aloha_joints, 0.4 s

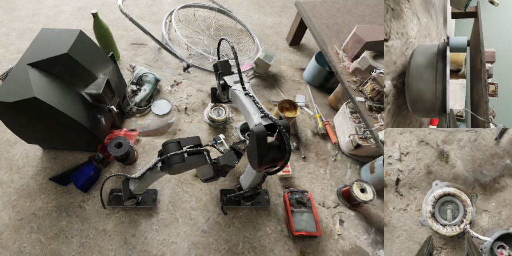R joints 16 93 81 -52 6 12, 382 -139 188, 46 1 -89, 5 -100 1, 35. L joints -74 134 56 69 -36 -93, 234 -247 66, 78 -62 -12, 8 -9 99, 3. Camera -196 -26 920, 51 1 -86, 1 -100 -1
[-1.296, 2.332, 0.981, 1.211, -0.622, -1.631, 0.03, 0.279, 1.617, 1.413, -0.904, 0.110, 0.204, 0.38]

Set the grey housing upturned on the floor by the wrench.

[-1.296, 2.383, 0.983, 1.203, -0.611, -1.655, 0.42, 0.293, 1.676, 1.260, -0.678, 0.164, 0.275, 0.37]
